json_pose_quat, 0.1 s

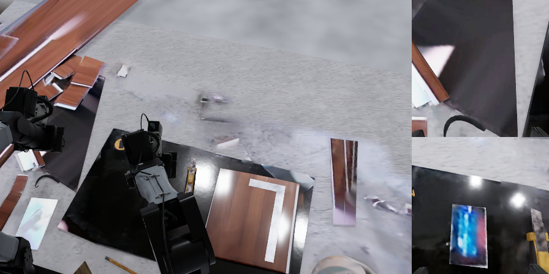R 372 3 118, 68 14 -72, 21 -98 0, 76. L 327 312 139, 44 13 -89, 25 -97 -1, 82. Camera -194 -309 1035, 59 18 -79, 29 -96 0
{"right": {"position": [0.372, 0.003, 0.118], "rotation": [0.038, -0.922, -0.099, -0.373], "gripper": 0.076}, "left": {"position": [0.327, 0.312, 0.139], "rotation": [0.037, -0.964, -0.120, -0.233], "gripper": 0.082}}

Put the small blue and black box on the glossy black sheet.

{"done": true}
